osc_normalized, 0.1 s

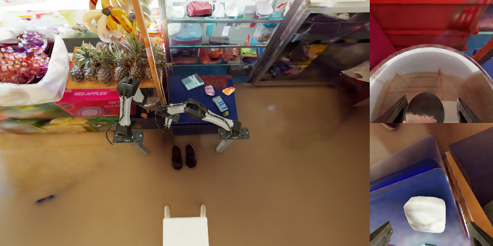R 205 77 116, 23 -10 -97, 36 93 -1, 93. L 440 274 190, 81 -1 -59, -1 -100 0, 68. Camera -338 -14 1498, 33 -1 -94, -3 -100 0

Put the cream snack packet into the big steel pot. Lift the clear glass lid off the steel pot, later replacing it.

[0.009, -0.002, -0.050, 0.000, 0.000, 0.000, -1.00, -0.005, 0.000, 0.001, 0.000, 0.000, 0.000, -0.44]
